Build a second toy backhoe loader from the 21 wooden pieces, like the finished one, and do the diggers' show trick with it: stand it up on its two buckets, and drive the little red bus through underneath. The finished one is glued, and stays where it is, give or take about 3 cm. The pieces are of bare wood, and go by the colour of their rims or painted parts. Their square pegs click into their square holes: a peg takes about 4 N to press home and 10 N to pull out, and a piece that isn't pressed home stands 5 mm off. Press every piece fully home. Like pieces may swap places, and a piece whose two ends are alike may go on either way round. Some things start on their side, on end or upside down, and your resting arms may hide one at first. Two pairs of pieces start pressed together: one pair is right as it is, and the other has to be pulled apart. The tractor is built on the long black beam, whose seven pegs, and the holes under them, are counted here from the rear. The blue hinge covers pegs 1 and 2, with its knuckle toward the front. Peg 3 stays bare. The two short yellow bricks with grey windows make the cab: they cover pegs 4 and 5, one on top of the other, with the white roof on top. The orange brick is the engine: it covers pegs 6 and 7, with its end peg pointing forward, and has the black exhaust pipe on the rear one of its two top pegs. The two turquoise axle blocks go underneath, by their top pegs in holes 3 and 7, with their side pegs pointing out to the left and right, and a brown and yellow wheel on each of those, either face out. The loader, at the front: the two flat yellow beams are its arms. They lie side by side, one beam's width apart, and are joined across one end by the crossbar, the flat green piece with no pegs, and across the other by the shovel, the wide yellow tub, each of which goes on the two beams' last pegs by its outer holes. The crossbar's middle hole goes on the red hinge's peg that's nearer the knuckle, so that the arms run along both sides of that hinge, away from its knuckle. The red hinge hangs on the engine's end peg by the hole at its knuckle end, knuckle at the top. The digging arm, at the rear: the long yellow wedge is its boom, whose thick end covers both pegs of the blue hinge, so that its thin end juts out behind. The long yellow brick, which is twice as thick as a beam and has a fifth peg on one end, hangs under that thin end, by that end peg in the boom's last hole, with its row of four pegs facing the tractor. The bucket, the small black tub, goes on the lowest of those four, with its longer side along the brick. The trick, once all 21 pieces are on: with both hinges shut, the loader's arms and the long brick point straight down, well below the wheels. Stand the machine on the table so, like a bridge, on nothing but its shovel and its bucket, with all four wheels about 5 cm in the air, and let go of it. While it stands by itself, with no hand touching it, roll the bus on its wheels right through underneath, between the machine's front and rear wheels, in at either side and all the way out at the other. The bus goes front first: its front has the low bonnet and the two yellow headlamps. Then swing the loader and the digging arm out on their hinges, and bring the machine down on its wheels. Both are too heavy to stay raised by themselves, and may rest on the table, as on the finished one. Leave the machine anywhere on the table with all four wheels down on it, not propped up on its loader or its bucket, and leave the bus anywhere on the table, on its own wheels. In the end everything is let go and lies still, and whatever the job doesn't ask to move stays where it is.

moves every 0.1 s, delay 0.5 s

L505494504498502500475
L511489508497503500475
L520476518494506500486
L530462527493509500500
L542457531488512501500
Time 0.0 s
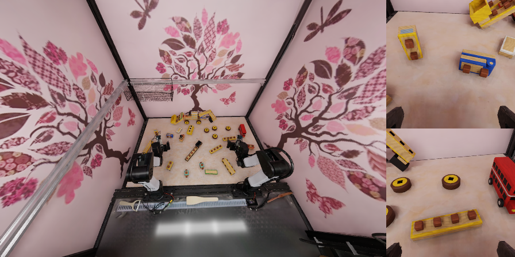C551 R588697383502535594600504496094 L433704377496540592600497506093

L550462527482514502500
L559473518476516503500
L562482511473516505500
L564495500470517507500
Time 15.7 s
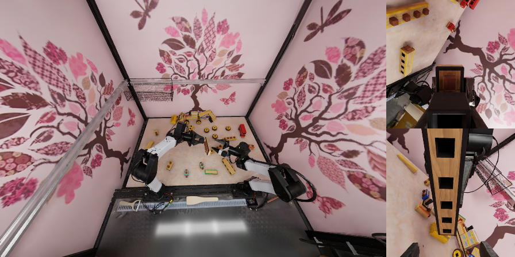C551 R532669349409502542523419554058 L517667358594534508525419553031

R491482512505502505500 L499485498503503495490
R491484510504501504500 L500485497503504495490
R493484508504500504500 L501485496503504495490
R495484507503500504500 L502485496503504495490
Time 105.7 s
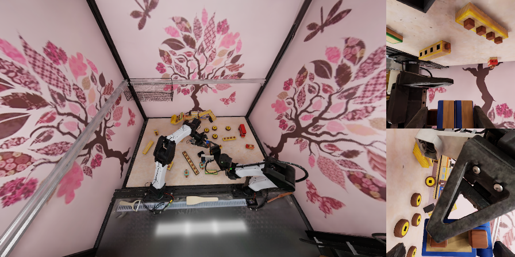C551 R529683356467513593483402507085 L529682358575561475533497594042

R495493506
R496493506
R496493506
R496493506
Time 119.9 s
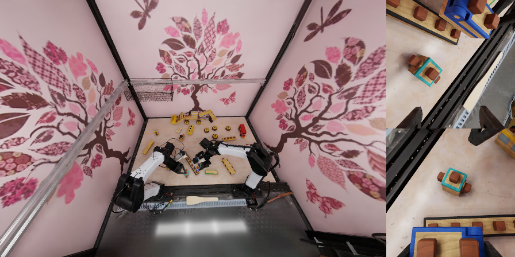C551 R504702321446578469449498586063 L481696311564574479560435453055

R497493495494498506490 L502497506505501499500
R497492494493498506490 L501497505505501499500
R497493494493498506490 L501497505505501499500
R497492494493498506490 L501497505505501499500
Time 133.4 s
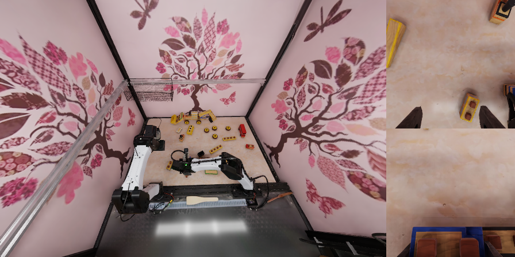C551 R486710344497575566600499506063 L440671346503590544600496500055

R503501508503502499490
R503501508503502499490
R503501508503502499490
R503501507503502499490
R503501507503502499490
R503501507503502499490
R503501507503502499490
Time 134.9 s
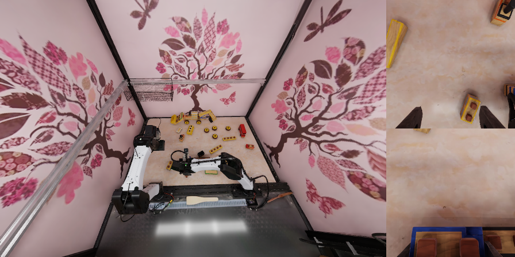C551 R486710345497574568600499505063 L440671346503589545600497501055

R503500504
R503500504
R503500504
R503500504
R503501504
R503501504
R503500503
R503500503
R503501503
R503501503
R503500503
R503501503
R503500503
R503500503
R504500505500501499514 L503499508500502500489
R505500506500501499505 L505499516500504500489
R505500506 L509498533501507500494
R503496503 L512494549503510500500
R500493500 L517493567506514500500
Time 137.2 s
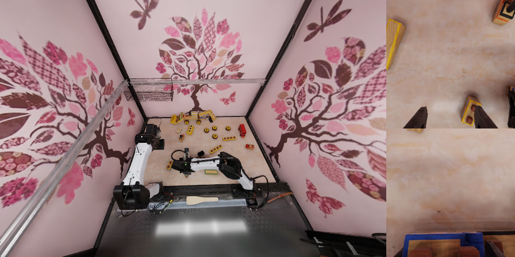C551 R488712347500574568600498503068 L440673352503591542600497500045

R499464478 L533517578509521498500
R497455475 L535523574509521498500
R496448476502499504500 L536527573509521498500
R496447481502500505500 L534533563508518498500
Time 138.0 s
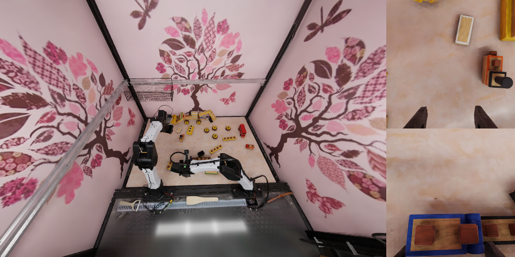C551 R489710341502575567600494504068 L450685395516589543596497471045

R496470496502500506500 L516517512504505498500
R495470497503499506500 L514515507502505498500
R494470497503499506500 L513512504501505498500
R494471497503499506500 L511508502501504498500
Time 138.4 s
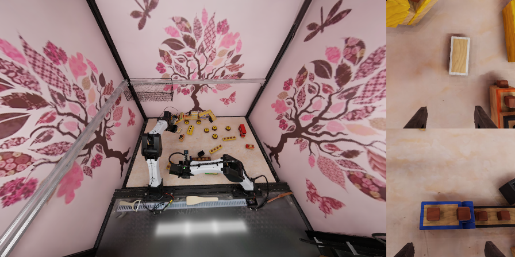C551 R489704338502575567600493504068 L456700409521587544592498460045

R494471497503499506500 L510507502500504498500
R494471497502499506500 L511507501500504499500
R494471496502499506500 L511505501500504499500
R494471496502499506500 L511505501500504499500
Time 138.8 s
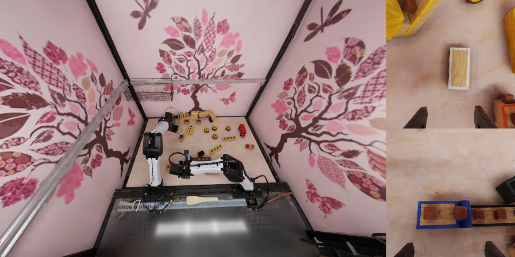C551 R489704338503575567600493503068 L457702412522586547591499459045

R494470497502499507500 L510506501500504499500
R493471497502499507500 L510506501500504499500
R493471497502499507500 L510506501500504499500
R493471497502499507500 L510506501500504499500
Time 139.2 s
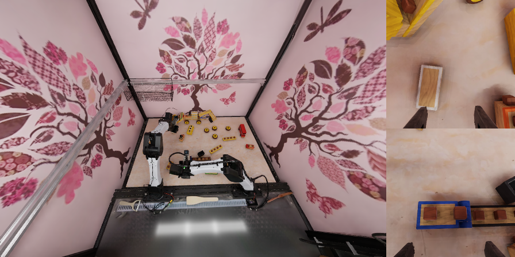C551 R489704338503575567600493503068 L457703412522585547591499459045

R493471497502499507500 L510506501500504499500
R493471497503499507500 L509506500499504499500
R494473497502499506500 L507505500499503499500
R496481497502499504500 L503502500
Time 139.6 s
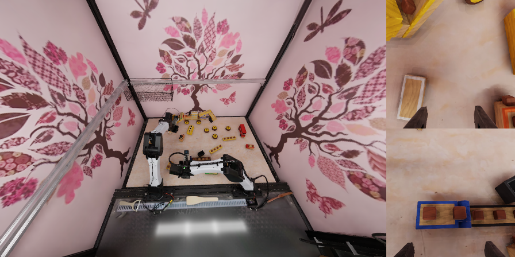C551 R489704338503575567600493503068 L457703412522585547591499459045

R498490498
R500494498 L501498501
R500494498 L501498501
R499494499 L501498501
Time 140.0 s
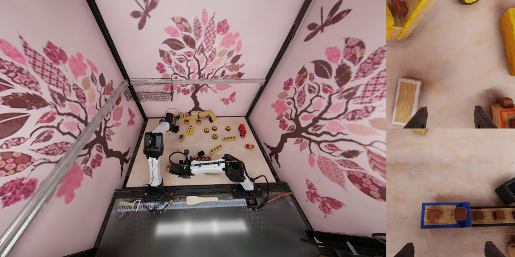C551 R488699337500574567600497504068 L459704412524585546590498456045

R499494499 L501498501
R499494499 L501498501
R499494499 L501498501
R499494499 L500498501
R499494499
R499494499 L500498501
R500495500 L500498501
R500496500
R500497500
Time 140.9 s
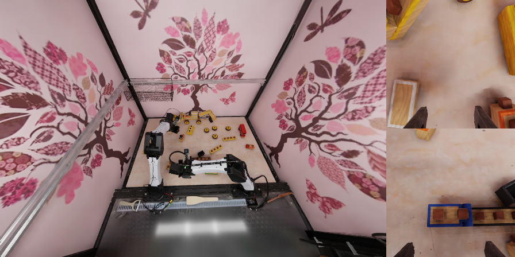C551 R488698337499574568600498504068 L460705412525585546590498456045

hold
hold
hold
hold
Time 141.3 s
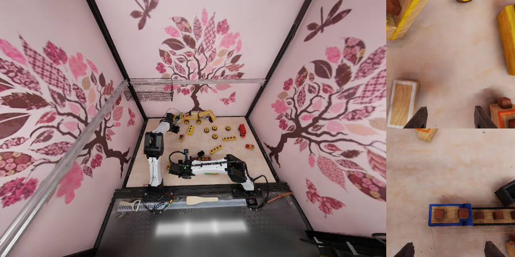C551 R488697337499573568600498504068 L460704412525585546590498456045

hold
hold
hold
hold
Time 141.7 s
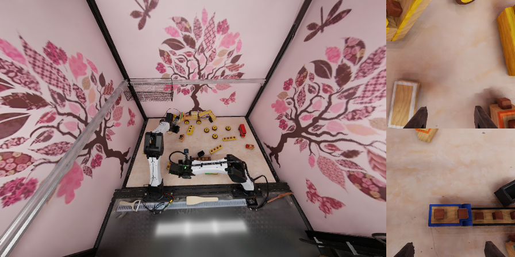C551 R488697337499573568600498504068 L460704413525585546590498456045

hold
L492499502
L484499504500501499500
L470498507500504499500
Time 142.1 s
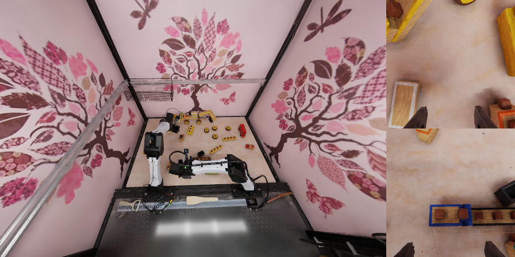C551 R488696337498573568600498504068 L460704412525585546590498456045

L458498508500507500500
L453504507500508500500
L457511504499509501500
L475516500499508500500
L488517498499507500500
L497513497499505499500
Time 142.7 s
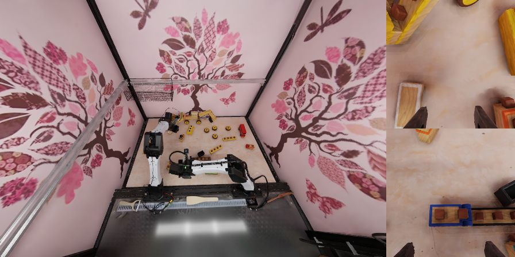C551 R488696337498573568600498504068 L454703415527585546588498453045

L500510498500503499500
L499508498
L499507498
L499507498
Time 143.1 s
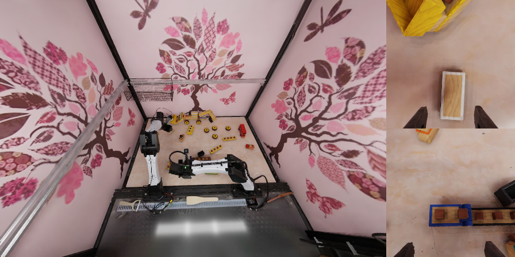C551 R488696337498573568600498504068 L441707417528585544586498449045

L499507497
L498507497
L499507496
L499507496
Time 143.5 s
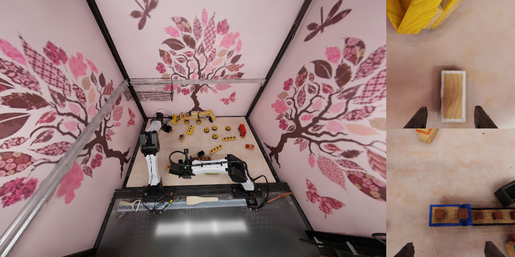C551 R488696337498573568600498504068 L442707417529585544585498447045

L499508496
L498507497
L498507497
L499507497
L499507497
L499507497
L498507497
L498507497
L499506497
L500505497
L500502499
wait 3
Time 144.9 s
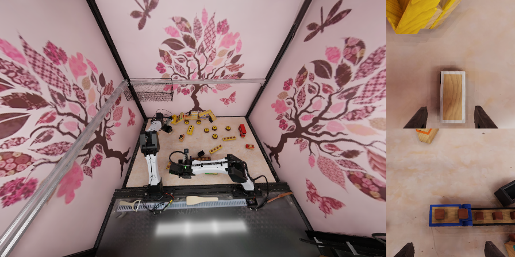C551 R488696337498573568600498504068 L442709416530585543584498446045

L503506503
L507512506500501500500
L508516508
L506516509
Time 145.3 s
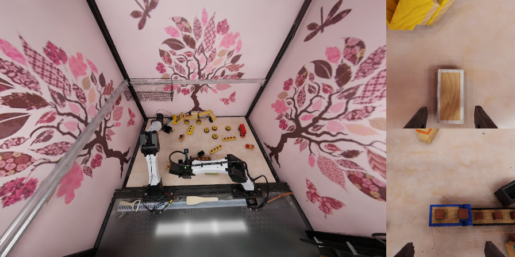C551 R488696337498573568600498504068 L442709416530585543584497446045

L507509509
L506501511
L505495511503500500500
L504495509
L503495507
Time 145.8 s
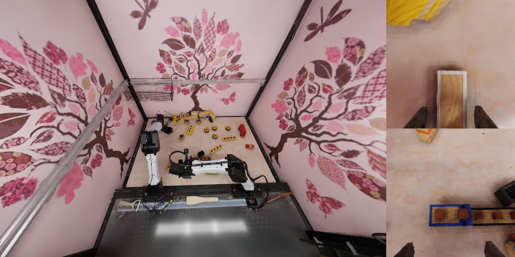C551 R488696337498573568600498504068 L442716416531586541584496446045

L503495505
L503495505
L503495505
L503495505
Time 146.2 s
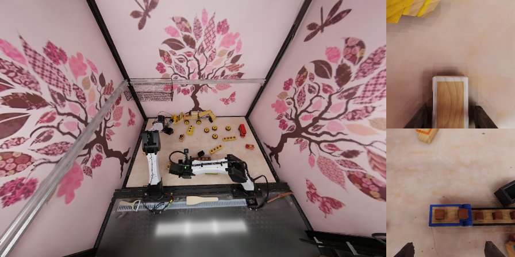C551 R488696337498573568600498504068 L443717418531586542584496445045

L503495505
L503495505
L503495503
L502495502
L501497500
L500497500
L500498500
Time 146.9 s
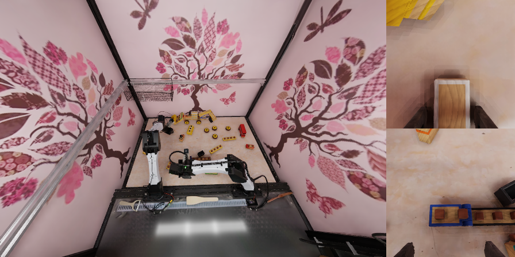C551 R488696337498573568600498504068 L443717419531585542584497445045

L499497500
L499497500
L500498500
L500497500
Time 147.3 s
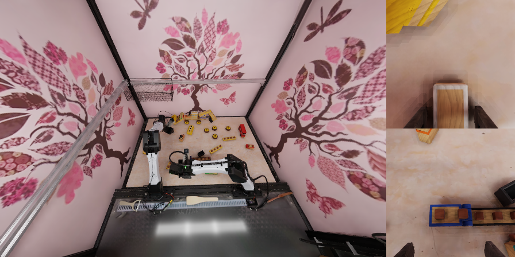C551 R488696337498573568600498504068 L444717419531585542583497445045

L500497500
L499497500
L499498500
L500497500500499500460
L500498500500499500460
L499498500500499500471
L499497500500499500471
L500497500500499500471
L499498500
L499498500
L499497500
